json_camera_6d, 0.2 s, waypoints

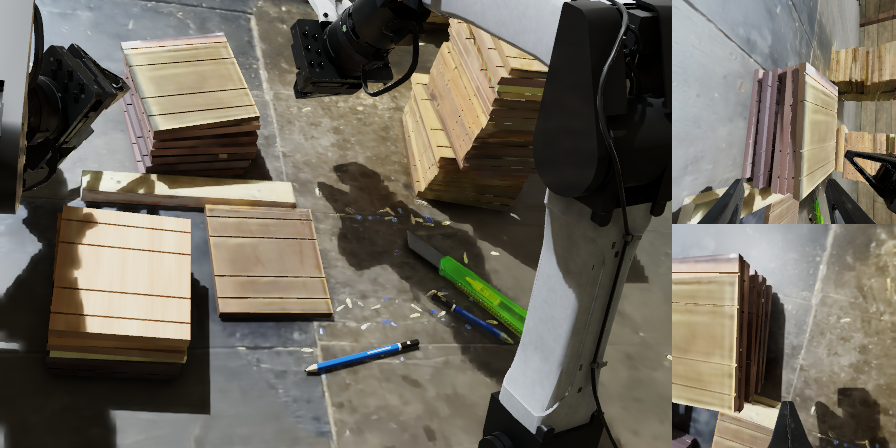R -35 -144 989, -52 32 80, 83 -6 56, 0. L -233 -116 918, 36 -13 92, 67 -65 -35, 59. Camera 738, 28 -64 -72
{"right": {"position": [-0.035, -0.144, 0.989], "rotation": [-0.226, -0.947, 0.230, 0.826, -0.061, 0.560], "gripper": 0.000}, "left": {"position": [-0.233, -0.116, 0.918], "rotation": [-0.650, -0.747, 0.144, 0.671, -0.652, -0.354], "gripper": 0.059}}

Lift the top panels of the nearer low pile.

{"right": {"position": [-0.078, -0.160, 1.026], "rotation": [-0.206, -0.962, 0.182, 0.799, -0.058, 0.599], "gripper": 0.000}, "left": {"position": [-0.228, -0.137, 0.953], "rotation": [-0.675, -0.726, 0.128, 0.581, -0.631, -0.515], "gripper": 0.058}}
